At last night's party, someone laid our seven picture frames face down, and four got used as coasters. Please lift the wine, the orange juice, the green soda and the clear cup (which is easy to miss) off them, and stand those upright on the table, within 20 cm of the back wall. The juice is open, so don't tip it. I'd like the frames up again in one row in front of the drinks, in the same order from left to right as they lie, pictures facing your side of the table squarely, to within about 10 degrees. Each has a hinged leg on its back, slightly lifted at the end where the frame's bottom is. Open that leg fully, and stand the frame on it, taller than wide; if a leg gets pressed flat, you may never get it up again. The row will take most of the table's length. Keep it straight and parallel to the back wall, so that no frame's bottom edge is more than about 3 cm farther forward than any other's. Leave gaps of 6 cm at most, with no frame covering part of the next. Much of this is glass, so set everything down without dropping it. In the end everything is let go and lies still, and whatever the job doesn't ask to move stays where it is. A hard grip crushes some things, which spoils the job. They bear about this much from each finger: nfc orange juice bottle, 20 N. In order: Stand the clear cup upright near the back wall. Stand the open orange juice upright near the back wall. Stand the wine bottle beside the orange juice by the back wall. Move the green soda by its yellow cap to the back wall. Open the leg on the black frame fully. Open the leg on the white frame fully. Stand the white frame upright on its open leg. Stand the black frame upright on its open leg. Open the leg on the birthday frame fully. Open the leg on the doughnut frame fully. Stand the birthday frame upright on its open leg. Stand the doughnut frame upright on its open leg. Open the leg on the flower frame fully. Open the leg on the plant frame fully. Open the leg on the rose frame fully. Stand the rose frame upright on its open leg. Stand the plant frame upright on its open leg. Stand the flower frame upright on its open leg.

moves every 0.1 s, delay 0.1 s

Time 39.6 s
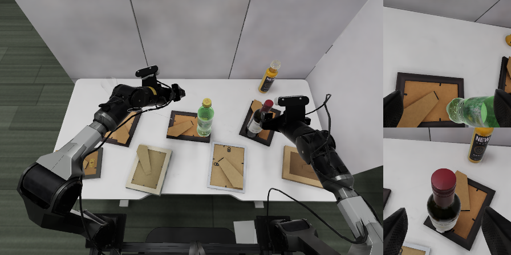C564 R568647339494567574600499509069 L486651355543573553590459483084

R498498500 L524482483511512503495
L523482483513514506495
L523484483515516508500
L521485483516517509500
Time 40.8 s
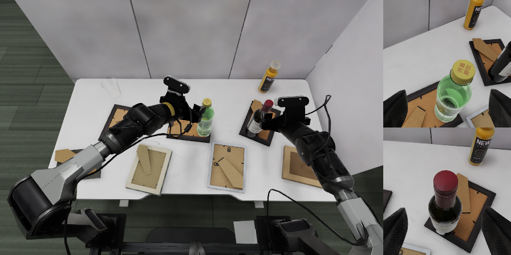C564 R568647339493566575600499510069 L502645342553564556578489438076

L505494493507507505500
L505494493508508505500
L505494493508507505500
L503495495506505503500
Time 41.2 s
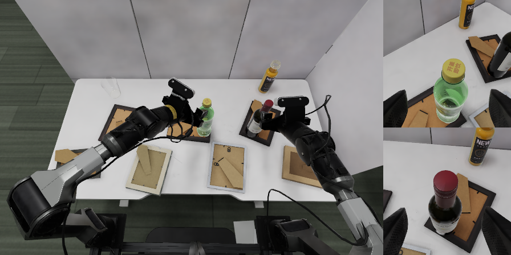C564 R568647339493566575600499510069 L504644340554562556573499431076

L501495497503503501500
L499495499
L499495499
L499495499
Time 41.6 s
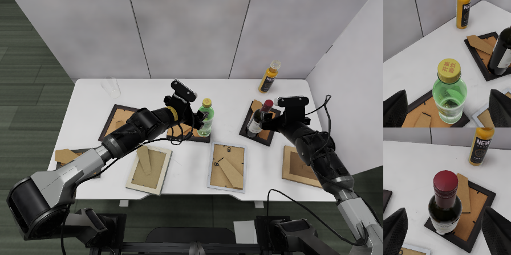C564 R568647339493566575600499510069 L504645340554562556571502429076

L499495499
L499496499
L499497500
hold
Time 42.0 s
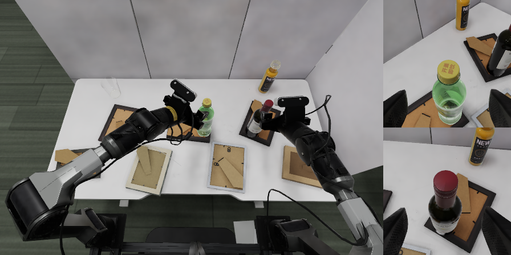C564 R568647339493566575600499510069 L504643339555561556570502429076

hold
hold
R500506506 L504505505
R500512512 L509511511
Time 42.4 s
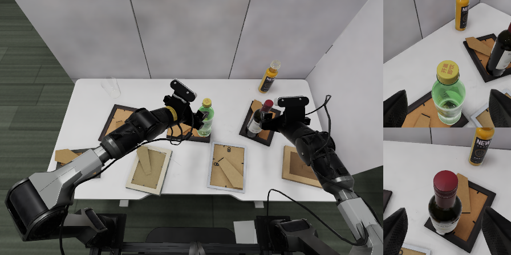C564 R568647339493565575600499510069 L504643339555561556570502429076

R499517516 L513515515
R499521518 L515519518
R500522521 L516521519
R500522523 L517520521
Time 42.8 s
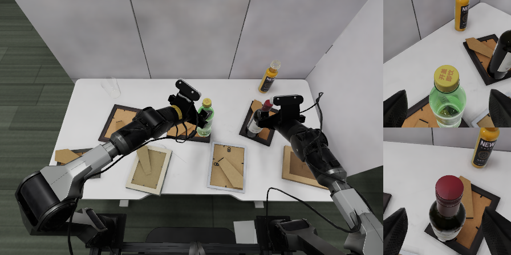C564 R566652345492565576599499511069 L509648343556561556570502429076

R500519521 L515517519
R501516518 L512515516
R501510513 L508510512
R502506509 L505507509
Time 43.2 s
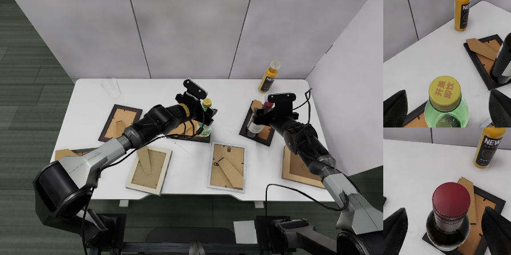C564 R566658350493566575599499511069 L513653347556562556570502429076

R502502506500501500460 L503505507501499500460
R502501505500501500460 L502504505501499500460
R502500504500501500460 L501504504500499500460
R502500504500501500464 L501505503500500501460
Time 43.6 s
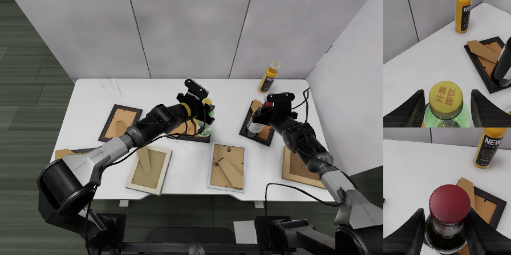C564 R566658351493566575599499510029 L513653348556560557571501429030

R501500504500501500472 L501505503500500501471
R501500504500501500472 L501505503500500501471
R501500503500500500471 L501505502500500501471
R501495501 L501499502
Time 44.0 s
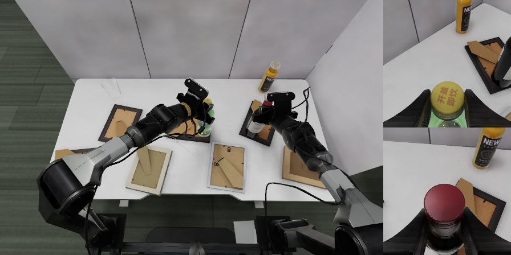C564 R566658352493566575600499509029 L513653349556560557571501429030

R501490500 L500494501
R501480500 L500484500
R501469499 L499474499
R501457500 L498461499
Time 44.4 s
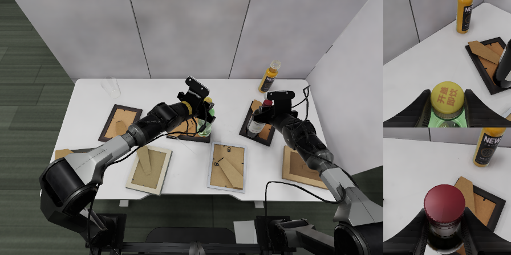C564 R567658351494568573600499510029 L514653349555562556571502430030

R500445502505500501490 L498449499
R498446506509500502490 L500451500504501496490
R497453507511500503490 L502457501505501494490
R497461506511500503490 L502466500505500494490
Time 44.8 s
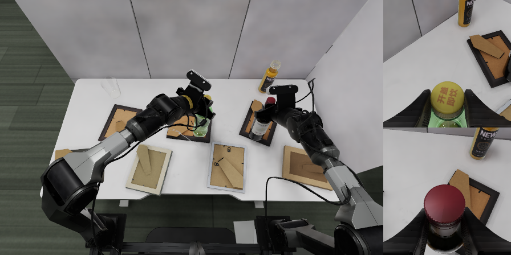C564 R568653350495573568600498509029 L513648349551567554570503429030

R497467505510499503490 L502469499505500494490
R497468505510499503490 L501470500505500494490
R496467506511499503490 L501470501506500494490
R498471506510500502490 L501472501506500495490
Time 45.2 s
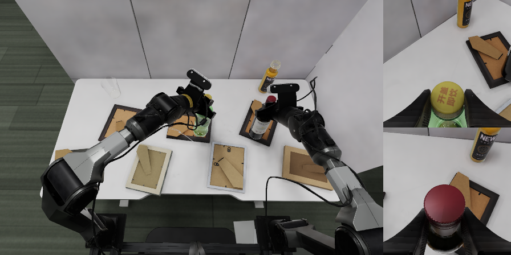C564 R567650350494572570600499510029 L513646349552566554571502429030

R498479505508500501490 L501477500504500495490
R499489504505500501490 L501485501503500497490
R500496502 L501493501
hold
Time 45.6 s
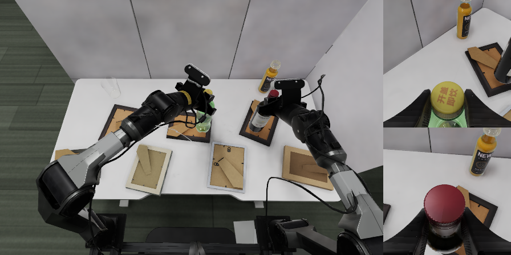C564 R567645351493567574600499509029 L513640349554562556571502429030

hold
hold
R500493506 L494492504500498500490
R500485512 L488484509500497500490
R499485523 L477484516500494500490
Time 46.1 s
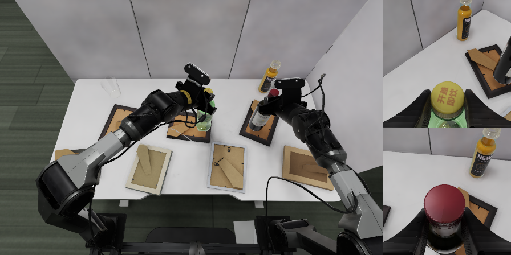C564 R567642353493566575600499509029 L513638350554561557571502430030

R498491529 L467489521499492501490
R499499525 L470497517499493501490
R500505526496501500490 L469501518498493502490
R500507528496501500490 L467502520498492501490
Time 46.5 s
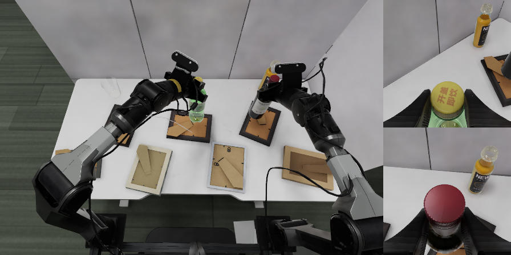C564 R566638363494564576600499509029 L503634358549560563578502437030

R499506528497501500490 L469503518498492501490
R500505531 L467503520498491501490
R500504533 L465502521499491501490
R500504530 L468503520499492501490
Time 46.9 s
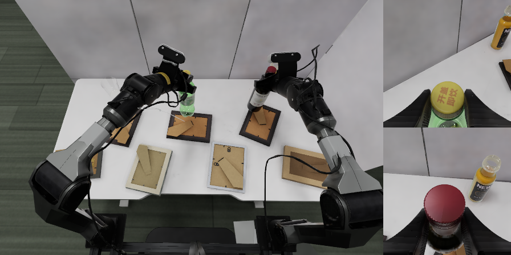C564 R566639372494565576600499509029 L494634364544561566583502444030

R500504530498501501490 L467505522498492501490
R499504530 L466505523498492501490
R499504527 L469506522498492501490
R499504526 L468509522497492502490
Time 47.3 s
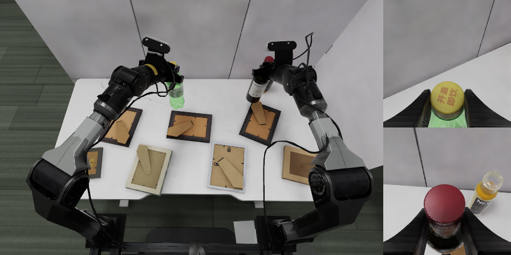C564 R566639384495565576600498508029 L483632372537559571588502452030

R500503526 L467510523497492501490
R500502523 L469510521497492501490
R500502521 L467509522497492501490
R500502520 L467509523497492501490
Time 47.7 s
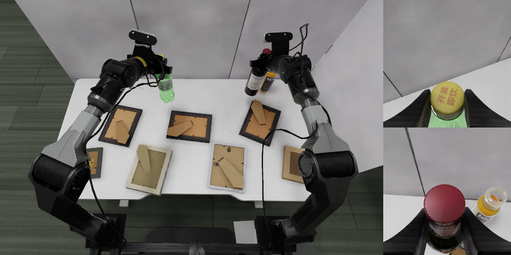C564 R566640394495565576600499507029 L471632381530559575592502462030

R500501518 L469508521497493501490
R500502517498501500490 L468509522497493501490
R499502516 L467509522496493501490
R499501514 L469509521496493501490
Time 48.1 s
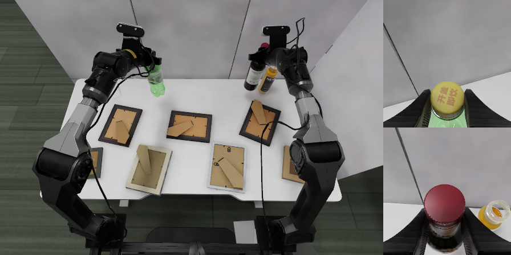C564 R566641402496566575600499507029 L461632390523559577595502470030

R500502513 L468509521497493501490
R501503512 L467509522497493500490
R500503510 L469508520497493500490
R500507510 L467508521497493500490
